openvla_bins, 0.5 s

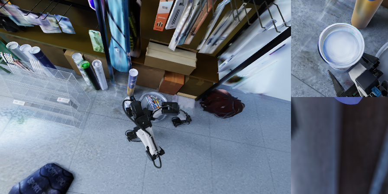R -151 91 1167, -88 -44 18, 48 -80 35, 90. L -103 76 946, -35 -28 89, 92 -29 27, 69. Camera 1193, 14 -40 -91

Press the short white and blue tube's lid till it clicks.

127 129 129 129 128 128 255 128 128 128 128 128 128 254
